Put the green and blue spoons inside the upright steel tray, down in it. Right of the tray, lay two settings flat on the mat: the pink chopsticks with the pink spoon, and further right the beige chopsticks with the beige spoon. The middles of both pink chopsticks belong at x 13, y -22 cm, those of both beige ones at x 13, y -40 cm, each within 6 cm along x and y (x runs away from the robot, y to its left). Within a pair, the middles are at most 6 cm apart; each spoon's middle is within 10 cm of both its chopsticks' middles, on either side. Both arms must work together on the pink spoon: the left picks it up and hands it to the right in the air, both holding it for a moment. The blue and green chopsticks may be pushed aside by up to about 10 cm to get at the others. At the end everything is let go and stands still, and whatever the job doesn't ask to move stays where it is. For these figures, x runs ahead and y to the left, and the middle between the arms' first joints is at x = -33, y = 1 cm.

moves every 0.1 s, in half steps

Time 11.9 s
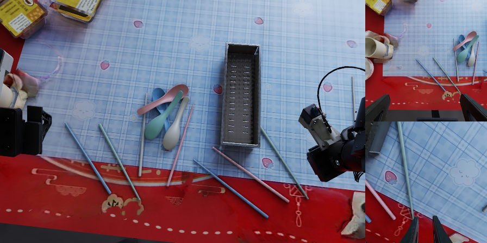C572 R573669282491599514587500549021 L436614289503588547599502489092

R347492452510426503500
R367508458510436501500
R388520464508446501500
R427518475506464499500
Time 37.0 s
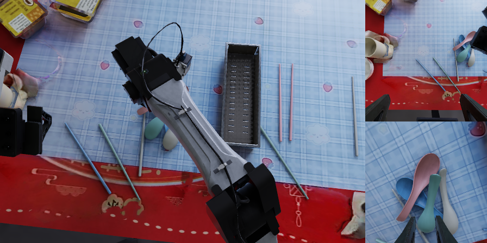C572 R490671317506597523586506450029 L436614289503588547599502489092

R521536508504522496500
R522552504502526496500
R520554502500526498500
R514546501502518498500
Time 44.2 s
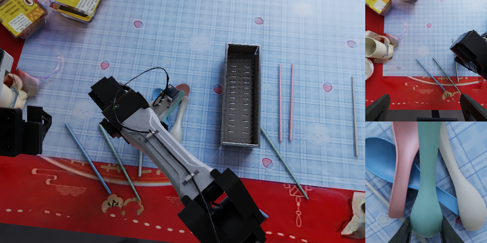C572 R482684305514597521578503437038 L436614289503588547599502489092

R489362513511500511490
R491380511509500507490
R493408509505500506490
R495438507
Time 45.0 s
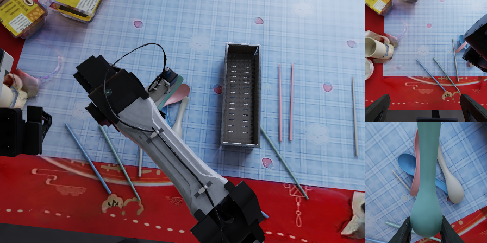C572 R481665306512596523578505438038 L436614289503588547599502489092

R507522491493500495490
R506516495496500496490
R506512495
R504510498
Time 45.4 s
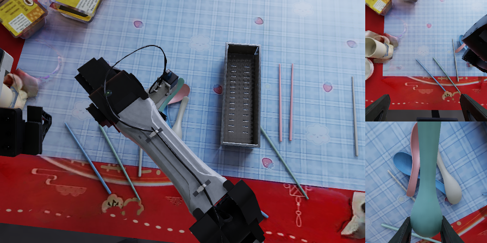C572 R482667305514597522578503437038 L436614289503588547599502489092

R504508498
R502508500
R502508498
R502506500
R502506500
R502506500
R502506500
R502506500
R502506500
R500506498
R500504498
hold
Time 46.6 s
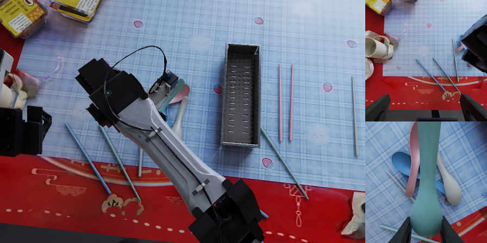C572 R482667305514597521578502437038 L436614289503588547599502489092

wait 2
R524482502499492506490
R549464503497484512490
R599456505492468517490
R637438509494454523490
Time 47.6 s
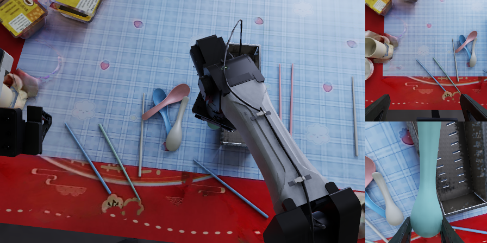C572 R525667307503600506593499463038 L436614289503588547599502489092

R608518492485430511490
R578550495487440511490
R542566496493456507490
R518576500496468502490
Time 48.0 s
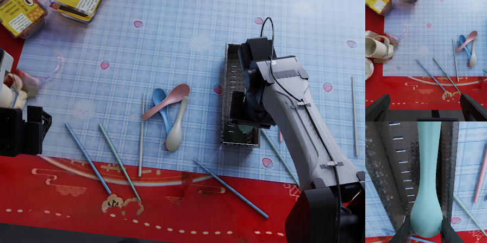C572 R540676307501600500599499486038 L436614289503588547599502489092

R495564494496480500490
R483544492496488502490
R484520496500494504514
R484510500502496504509
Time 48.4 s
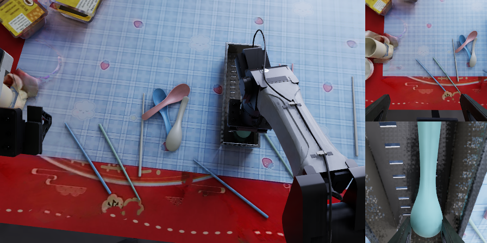C572 R540683306502600498600498490043 L436614289503588547599502489092

R486504499502496504507
R488502499
R488500499
R488500499
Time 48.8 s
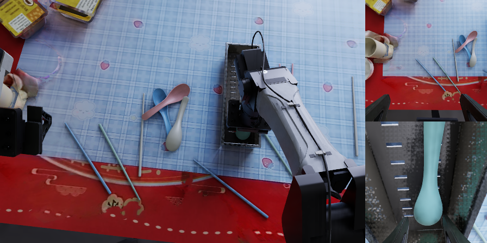C572 R540684305502600498600498491047 L436614289503588547599502489092

R488498499
R488498499
R488498501
R488498499
R488498499
R488498499
R488498501
R488496501
R490496501
R490496501
R490496501
R489452513511498505500
R486408525519498506500
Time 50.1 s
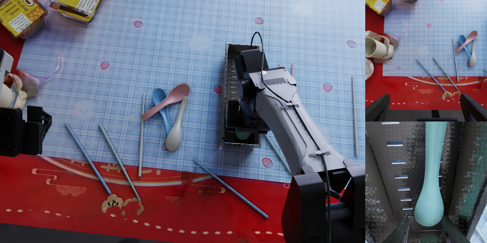C572 R540684305502600497600498491047 L436614289503588547599502489092

R480380526521498506500
R474360527525498506500
R439376530533506507495
R405402535539514506495
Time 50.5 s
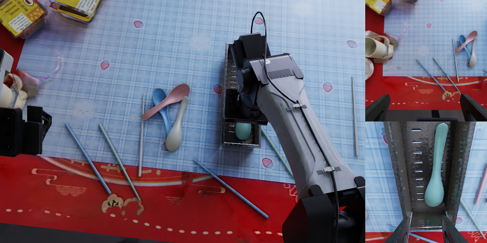C572 R534670308501600505600500491043 L436614289503588547599502489092

R362452531538524502491
R339486535540534500493
R350494528538538498493
R370502528534542497495
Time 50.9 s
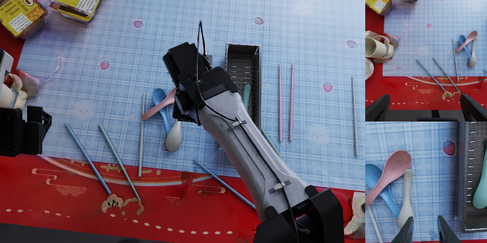C572 R507669311503597524599501484033 L436614289503588547599502489092

R416502528528538495500
R447494529524532498500
R483498516514522497500
R505508506506516495500
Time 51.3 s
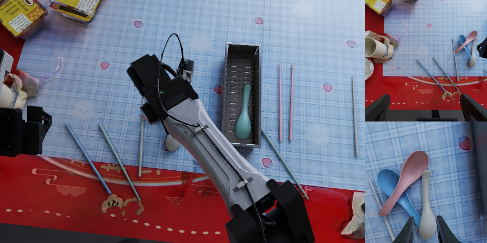C572 R499672312509595530596499472032 L436614289503588547599502489092

R508506503504510498500
R504504502502506498500
R502502502
hold
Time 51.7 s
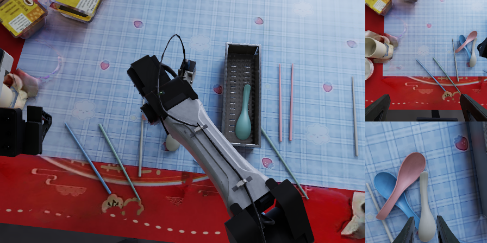C572 R499672312511595530595499470032 L436614289503588547599502489092

hold
hold
hold
hold
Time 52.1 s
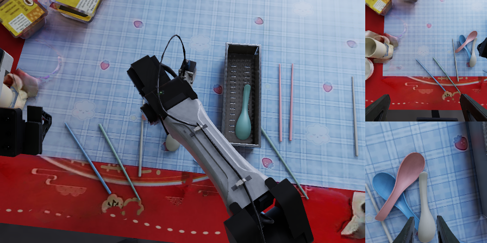C572 R499673312512595530595498469032 L436614289503588547599502489092

hold
hold
hold
R501512506500498504500
R503526510497494506500
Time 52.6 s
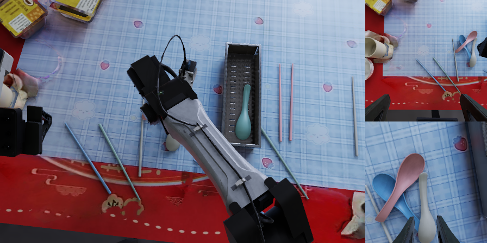C572 R499673313511594531595499469032 L436614289503588547599502489092

R505548510496494504500
R508570501492492503500
R509574493494494499500
R507566489495498494500
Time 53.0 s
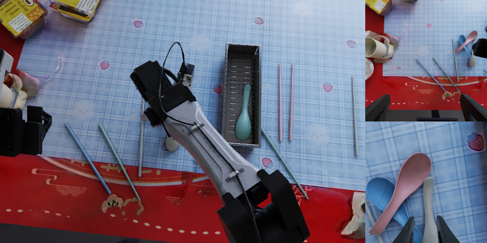C572 R498681315509594532596501471032 L436614289503588547599502489092

R505554489
R507546493
R507536491
R507528491
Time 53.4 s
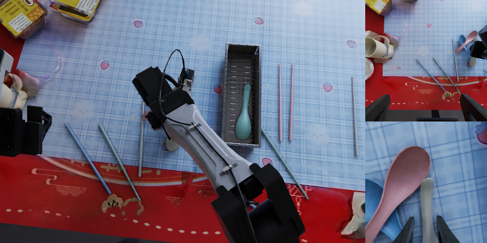C572 R499686315511594532596499470032 L436614289503588547599502489092

R500498502502498502468
R493474511507498505468
R491466513509498505489
R489458513509498507489
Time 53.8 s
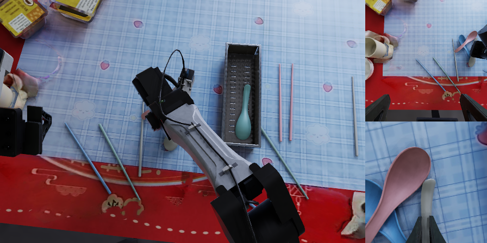C572 R499686315511594532596499470011 L436614289503588547599502489092

R491440513511498507489
R491424511511498509490
R495394507511498507490
R495364507511498509490
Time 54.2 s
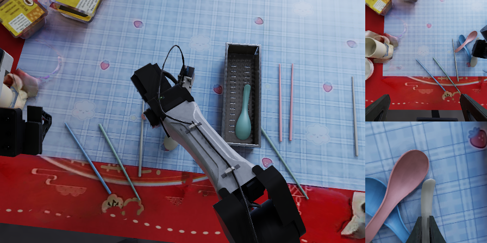C572 R499683314511594531596498470011 L436614289503588547599502489092

R493350511515498511490
R493354511515498511490
R495408507509498507490
R496458504504498504490
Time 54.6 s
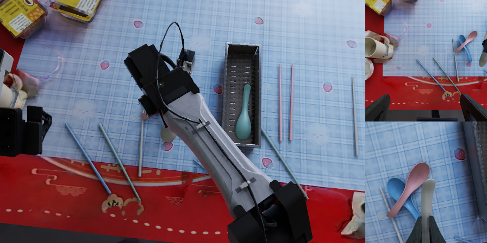C572 R498666316510594534596501470011 L436614289503588547599502489092

R503498494498498500490
R507518487494498497490
R507516487494498499490
R507516487494498499490
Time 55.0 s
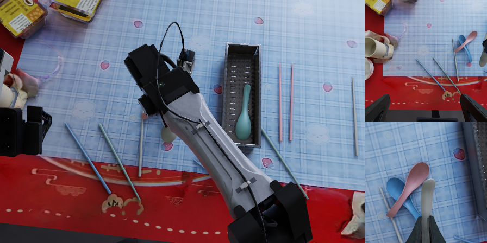C572 R498666315510594533596500470011 L436614289503588547599502489092

R507514489
R505512491
R505510491
R505510491
R505510491
R505510491
R505510491
R505510491
R505510491
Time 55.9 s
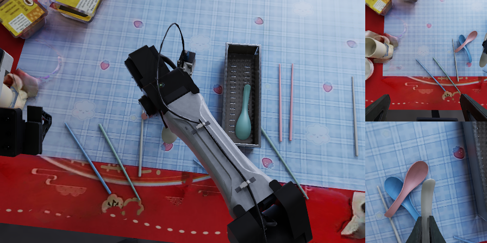C572 R499667315511594532596499470011 L436614289503588547599502489092

R503508494
R502504496
hold
hold
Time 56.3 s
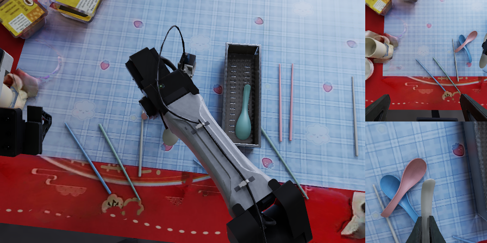C572 R499668314511594531596498471011 L436614289503588547599502489092

hold
hold
R498496500
R520476504505498506490
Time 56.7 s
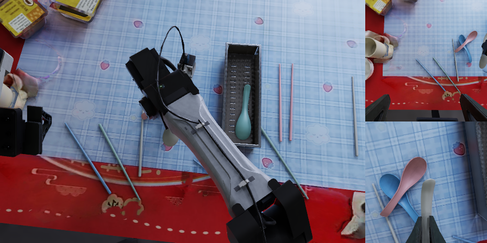C572 R499669313511595530596498471011 L436614289503588547599502489092

R541456508507496511490
R589452510509494509490
R626446516511494509490
R652456512510490503490
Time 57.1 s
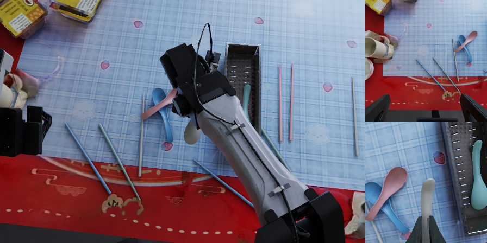C572 R515667315508595532596502471011 L436614289503588547599502489092

R660470509508486501490
R659478505506482499490
R657478505506482499490
R655476507506480499490
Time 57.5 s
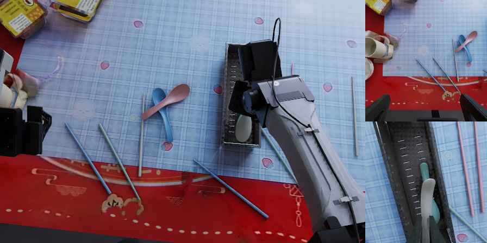C572 R544667316507594532596502472011 L436614289503588547599502489092

R653474508506478497490
R652480518506478497490
R653484526506478499490
R655482529508478499490
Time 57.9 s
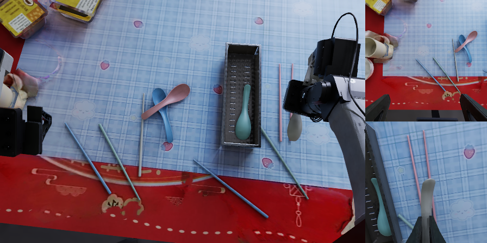C572 R573666317507594533597501476011 L436614289503588547599502489092

R657486529508476499490
R657490519504476500490
R656490517504478500490
R657490519506478499490
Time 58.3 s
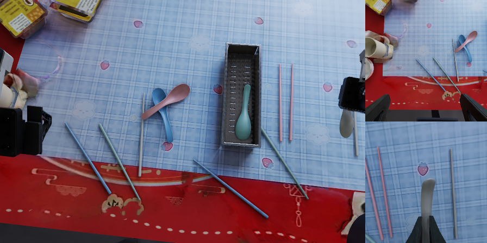C572 R599666319506594533598501480011 L436614289503588547599502489092

R657488519508478497490
R636500517508480497490
R616510517508482497490
R569552509502484502490
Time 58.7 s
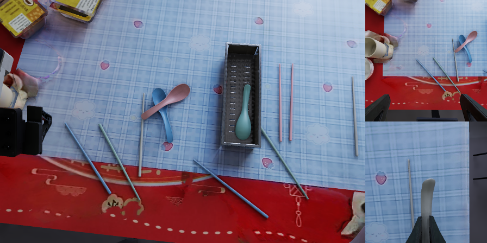C572 R626668319505594534599500485011 L436614289503588547599502489092

R537588505501486506490
R509596507498492504490
R488594505494496503490
R488572501494498503490
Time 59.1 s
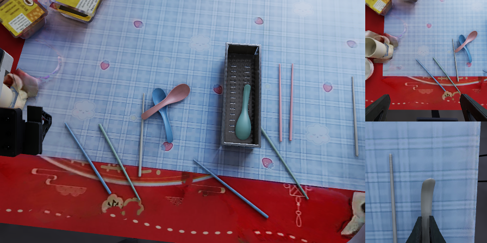C572 R630682320504594533599500489011 L436614289503588547599502489092

R492548501
R494530505498500502514
R494522505498500502513
R492518505498500502510
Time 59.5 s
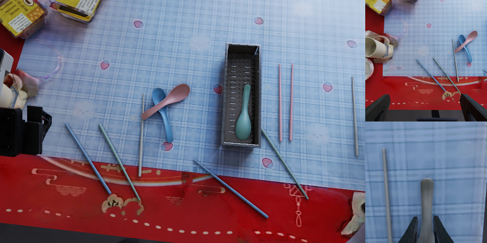C572 R630685319504594533599500489023 L436614289503588547599502489092

R494518505
R494516505
R492516505
R494516505
R494516505
R494516505
R494516505
R494516505
R494516505
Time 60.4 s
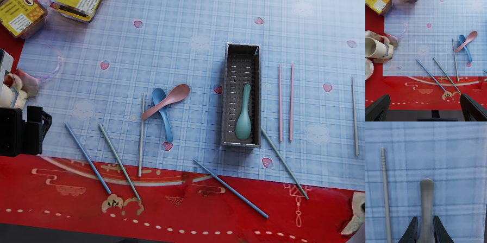C572 R629686319504595532599500489023 L436614289503588547599502489092

R494512505
R494506505
hold
hold
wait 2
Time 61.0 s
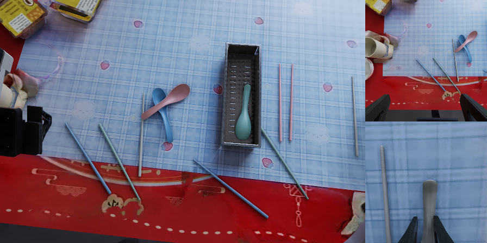C572 R629687320503595532599500489023 L436614289503588547599502489092

hold
hold
hold
hold
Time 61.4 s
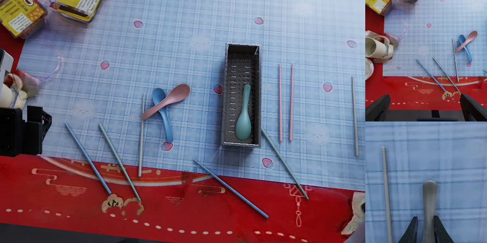C572 R628687320503595532599501489023 L436614289503588547599502489092

R516444500509498493500 L513512509498504500500
R528390501517498488500 L528524517494510501500
R522356494517498490500 L560556539488522503492
R515324491519496492500 L584586558480530506492
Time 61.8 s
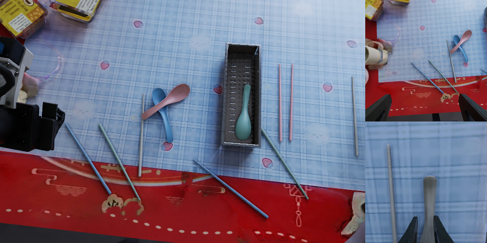C572 R628682318502595531599502489023 L443618294508588546598502479087

R484340481519498490500 L601610569475536510489
R453380470515498493500 L605618570473540515492
R408418442510498495507 L608602576479540516489
R381442429510500497507 L610586584487540515493
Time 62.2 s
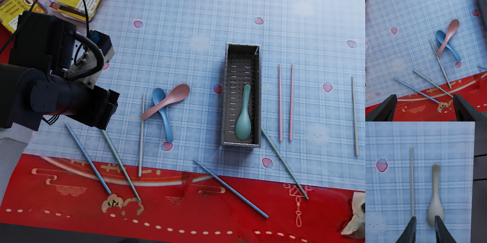C572 R623668313505593535599499489027 L460634305512594532591502459074

R362444421512500497508 L611582588492542517490
R363436417516502496506 L613582588492544517493
R378438423516504496506 L610592580488544519490
R391448430514504497500 L610602578486546521493
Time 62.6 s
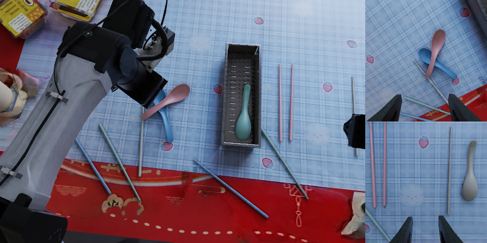C572 R596662298504592540600500492037 L483652320511597520577504437061

R423462451512506497500 L599600567488544521491
R450470465508506497500 L590596564492542519494
R480492482502506500500 L563570548497532514495
R495512488496504500500 L542548536501522512500
